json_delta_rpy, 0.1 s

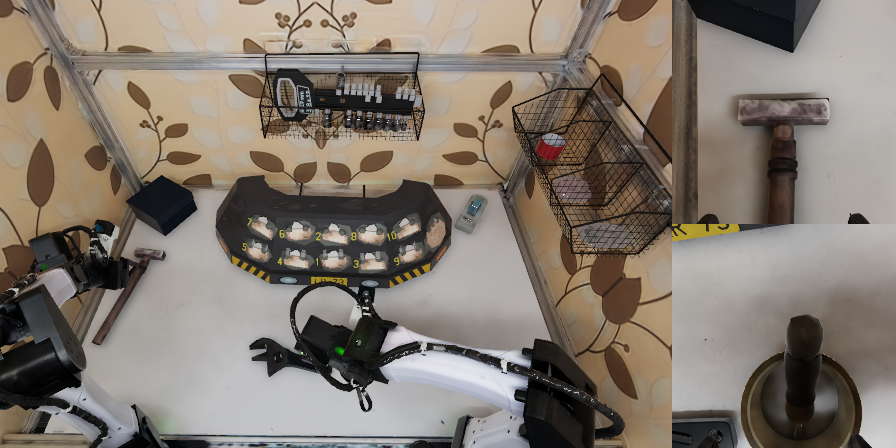R 194 -95 118, 56 -6 -83, -16 -99 -4, 58. L 394 464 90, 70 -9 -70, -15 -99 -2, 56. Camera -133 -55 881, 64 1 -77, 1 -100 0

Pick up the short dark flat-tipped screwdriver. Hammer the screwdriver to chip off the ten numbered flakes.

{"right": {"position": {"x": -0.3, "y": 0.4, "z": 0.2}}, "left": {"position": {"x": 0.4, "y": 1.5, "z": 0.0}}}
